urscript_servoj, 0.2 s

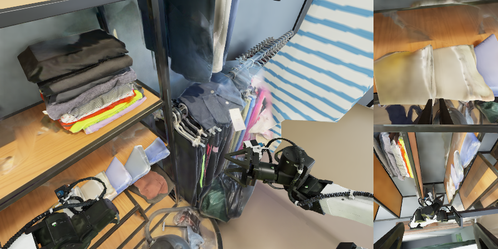R joints 35 81 35 34 -36 85, 268 -90 216, 31 94 -15, -7 -14 -99, 90. L joints -47 49 28 -60 -49 -80, 178 396 109, 61 45 -65, 60 -80 1, 9. Camera -4 51 727, 66 -1 -75, -2 -100 0
servoj([0.6120, 1.4052, 0.6152, 0.5970, -0.6240, 1.4764]) # right
rq_move(12) # right
servoj([-0.8127, 0.8625, 0.4839, -1.0521, -0.8541, -1.4027]) # left
rq_move(230) # left

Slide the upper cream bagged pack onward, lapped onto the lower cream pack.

rq_move(9) # right
servoj([-1.0249, 0.9632, 0.5467, -1.2396, -0.9306, -1.6829]) # left
rq_move(184) # left
